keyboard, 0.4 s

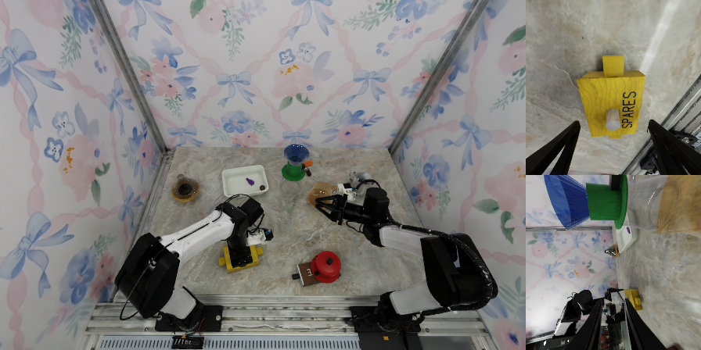R 205 722 451, -89 20 42, 17 98 -10, 30. L -74 811 313, 1 100 1, 27 0 -96, 91. Camera 879, 1 78 63, 100 -1 0

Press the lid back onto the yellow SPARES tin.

L> d1 f16 w1
